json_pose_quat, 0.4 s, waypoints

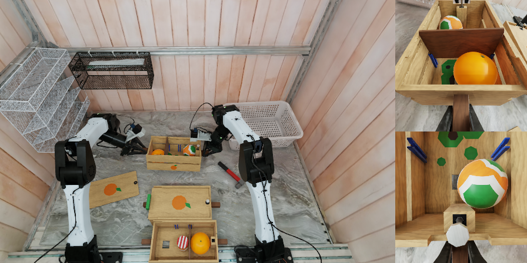R 409 -108 82, -21 49 -85, 97 0 -24, 16. L 415 164 101, -13 -84 -52, -97 1 24, 16. Camera -119 -62 882, 63 -1 -77, -2 -100 0
{"right": {"position": [0.409, -0.108, 0.082], "rotation": [0.261, -0.702, -0.656, -0.096], "gripper": 0.016}, "left": {"position": [0.415, 0.164, 0.101], "rotation": [0.413, 0.655, -0.576, 0.262], "gripper": 0.016}}

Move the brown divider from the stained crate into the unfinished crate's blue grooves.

{"right": {"position": [0.405, -0.105, 0.082], "rotation": [0.272, -0.703, -0.652, -0.088], "gripper": 0.000}, "left": {"position": [0.409, 0.166, 0.096], "rotation": [0.425, 0.659, -0.565, 0.258], "gripper": 0.000}}
